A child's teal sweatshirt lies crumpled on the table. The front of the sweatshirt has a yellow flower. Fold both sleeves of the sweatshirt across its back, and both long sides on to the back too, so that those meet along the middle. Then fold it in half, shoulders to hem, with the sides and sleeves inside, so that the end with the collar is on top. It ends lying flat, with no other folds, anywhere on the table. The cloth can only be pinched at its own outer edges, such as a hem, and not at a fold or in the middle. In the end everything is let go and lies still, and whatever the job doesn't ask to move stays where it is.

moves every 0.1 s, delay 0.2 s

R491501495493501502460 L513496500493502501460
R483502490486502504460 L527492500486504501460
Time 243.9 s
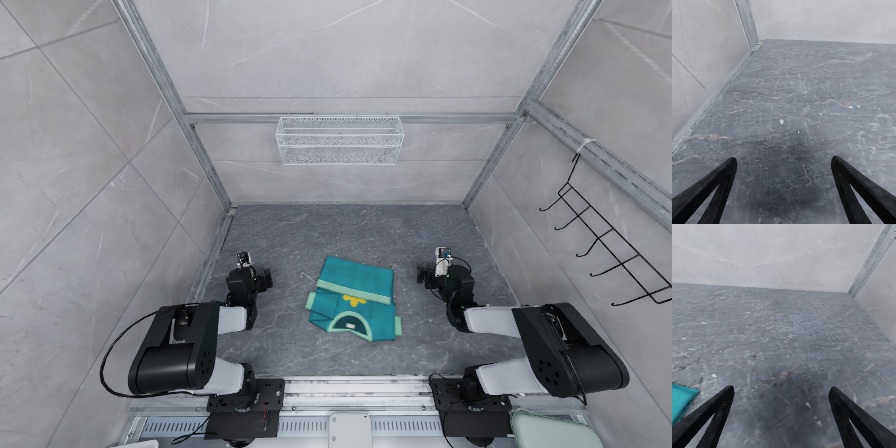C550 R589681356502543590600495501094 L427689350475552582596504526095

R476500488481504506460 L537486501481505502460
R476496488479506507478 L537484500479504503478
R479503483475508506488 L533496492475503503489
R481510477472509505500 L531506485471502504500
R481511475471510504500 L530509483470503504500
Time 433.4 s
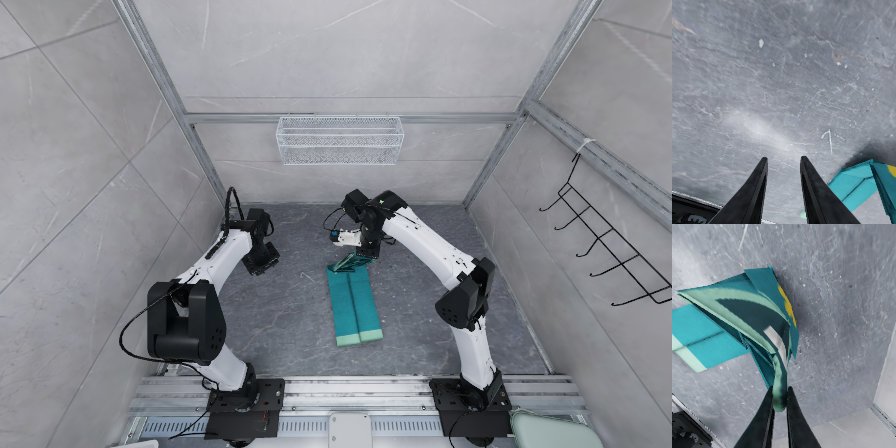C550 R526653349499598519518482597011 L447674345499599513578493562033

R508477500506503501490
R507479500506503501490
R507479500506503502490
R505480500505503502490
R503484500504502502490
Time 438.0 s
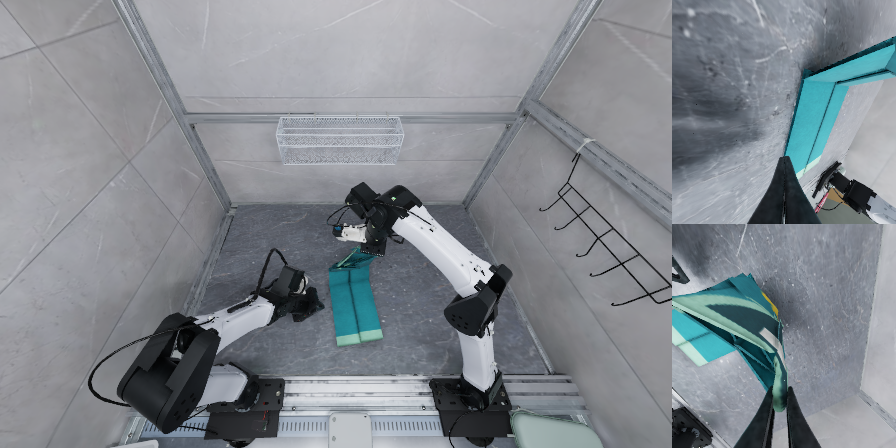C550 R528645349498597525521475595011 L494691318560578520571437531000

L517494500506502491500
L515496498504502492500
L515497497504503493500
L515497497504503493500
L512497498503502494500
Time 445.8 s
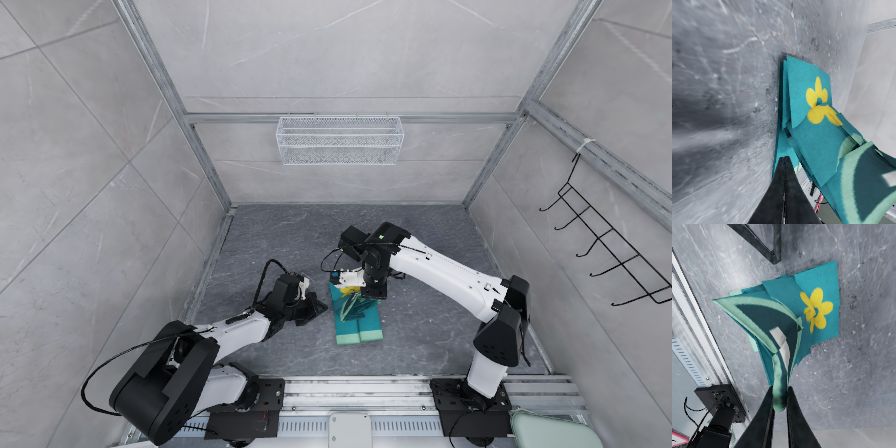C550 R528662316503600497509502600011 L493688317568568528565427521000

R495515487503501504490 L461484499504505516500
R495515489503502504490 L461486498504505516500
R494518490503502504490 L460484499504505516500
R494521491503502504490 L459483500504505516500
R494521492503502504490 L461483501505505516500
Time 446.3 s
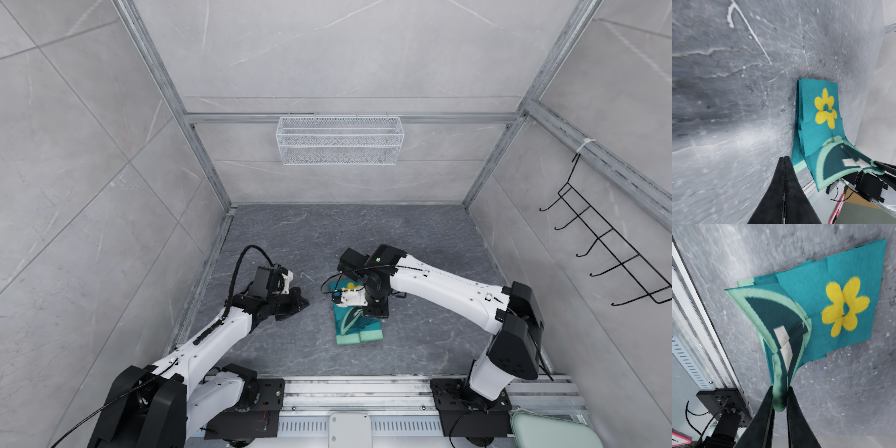C550 R529669309504600497509503600011 L480681318557577530576437517000

R494523493503502505490 L475488499504505511500
R493522494503501505490 L488495498502505506500
R493521494503501505490 L496499498501504503500
R491512499503501505490 L498497502502502501500
R492510501503501504490 L498496505
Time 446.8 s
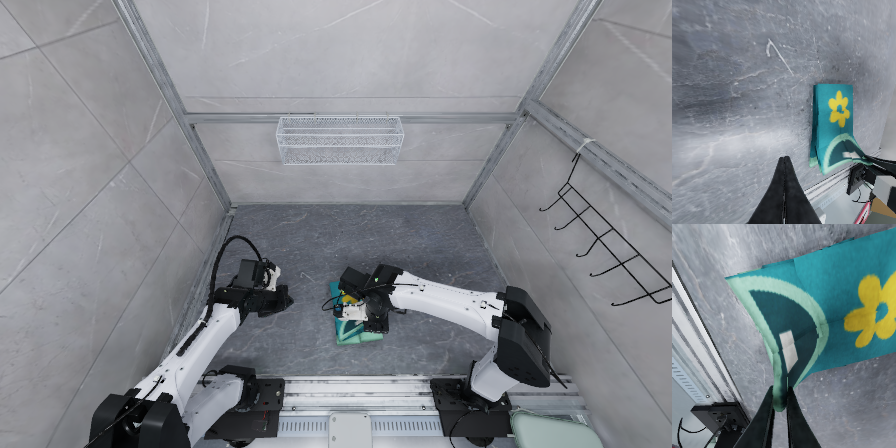C550 R530680303504600497509503600011 L469677317546584530585449513000

R493508503502502504490 L499495506503501499500
R495510501502501503490 L500495507503500499500
R496510500 L501495506
R496510500 L502497504
R496509501 L502498503
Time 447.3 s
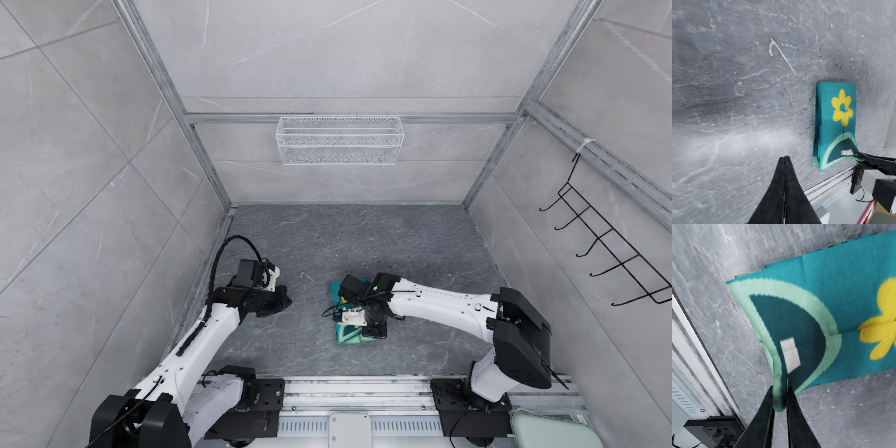C550 R529685301502600498509501600011 L468677317545584531586450512000

R496509502 L502499502
R496509501 L502499502
R496507501 L501499502
R497505501
R497504502
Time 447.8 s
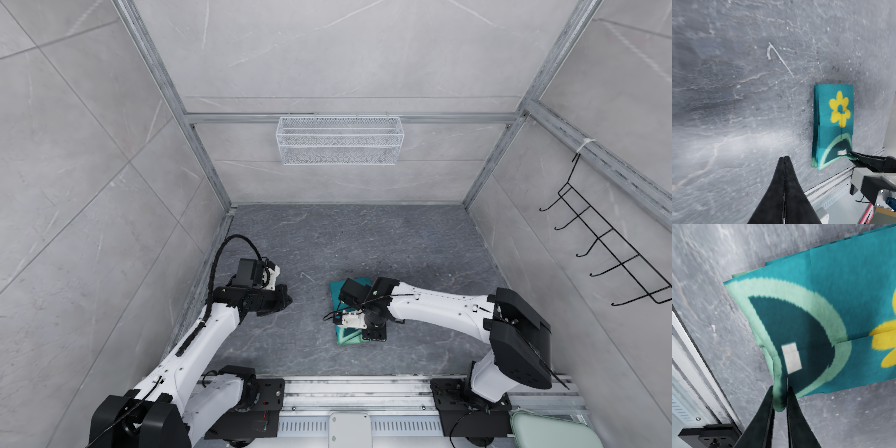C550 R529688301502600499509501600011 L469677318545583532585449511000

R498504502
R499504501
R499503501
R500503501
R500503501
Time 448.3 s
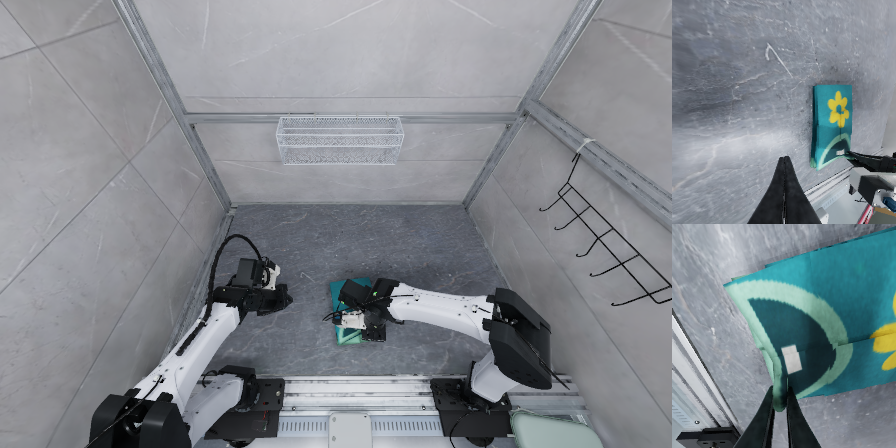C550 R529688301501600499510501600011 L469677318546583532585449511000

R500502500
R501502500
hold
hold
hold
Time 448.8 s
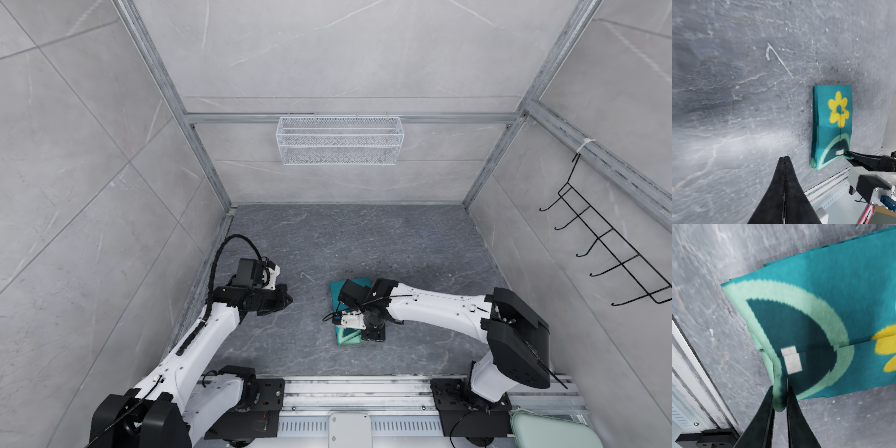C550 R528688301501600499510501600011 L469677318546583532585449511000

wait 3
R501500503500500500523
R501499505500500500523
R501499505500500500519
R499498504
R499480504
R499462504
R505454509501504502500
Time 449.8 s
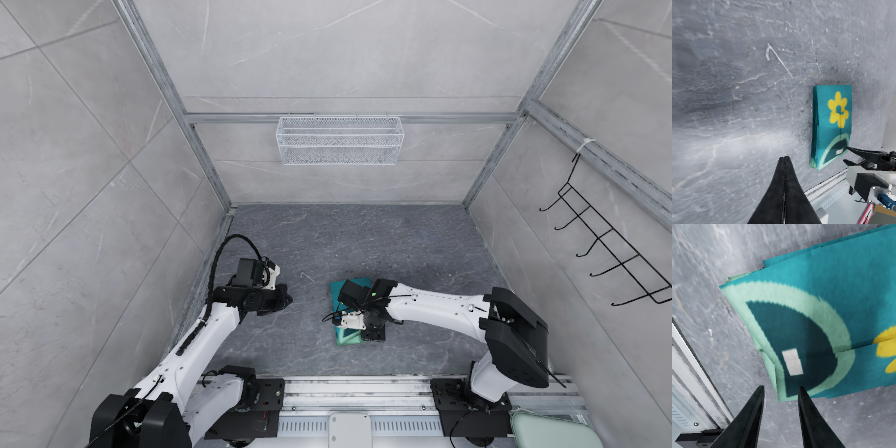C550 R529689301502600499510501600034 L469677318546583532585449511000

R515454512502509502500
R528463515503516502500
R534470517503521501500
R535478520504524502500
R537485520504525502500
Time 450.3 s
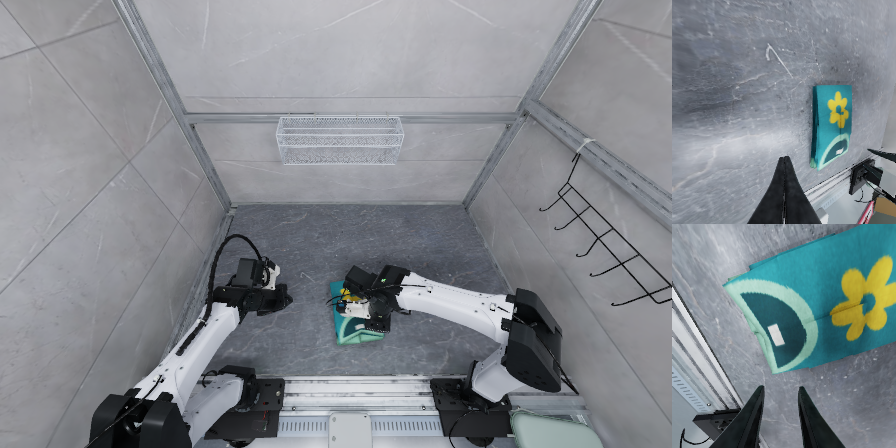C550 R533676306499600500522500597034 L469677318546583532585449511000

R538491518505526502500
R537492519505526502500
R534491521506526503500
R533491523507526503500
R532491523507526504500
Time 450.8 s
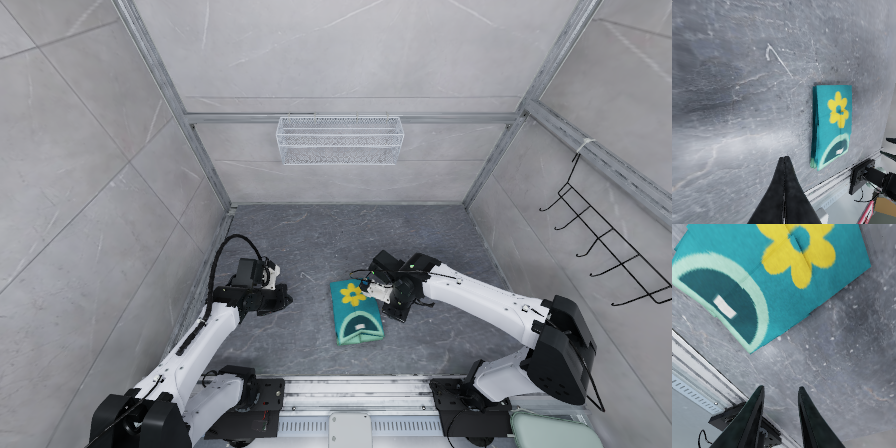C550 R548675313499600502554499584034 L469677318546583532585449511000

R532491523507526504500
R531490524507526504500
R531491523507526504500
R529491522507524505500
R526491519507521504500
